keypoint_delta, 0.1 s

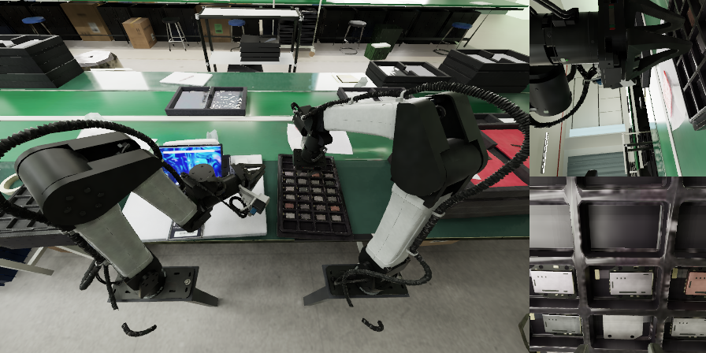R 146 503 410, -3 100 7, 100 4 -6, 33. L -5 426 359, 82 2 58, -8 99 7, 22. Camera 558, 1 79 62, 100 -1 0

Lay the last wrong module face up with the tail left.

R500508499506502494497500495 L500500500500505500500496500
